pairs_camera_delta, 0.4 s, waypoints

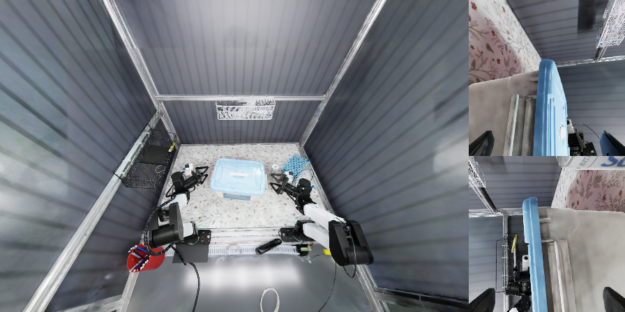R 238 149 825, -74 -39 54, 13 71 69, 92. L -179 102 841, 69 -47 55, 20 -60 -77, 91. Camera 902, 0 -63 -77

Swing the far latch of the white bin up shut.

R: grip=+1 | L: position x=-5 y=+0 z=+4 rotation rx=-0.7 ry=+3.6 rz=-4.5 grip=+1
